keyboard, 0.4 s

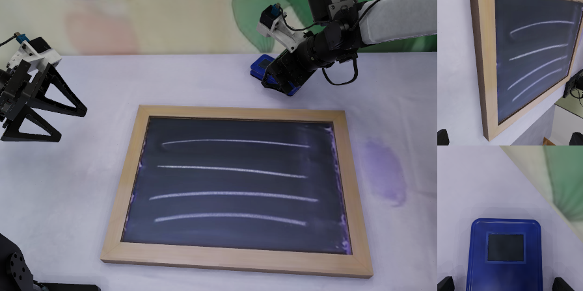R 109 512 539, -46 78 42, 65 -3 76, 80. L -246 399 321, 71 71 -5, 70 -71 -6, 93. Camera 534, -3 82 57, 100 3 0

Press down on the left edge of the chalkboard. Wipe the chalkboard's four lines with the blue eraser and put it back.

R> d18 r37 s22 z8
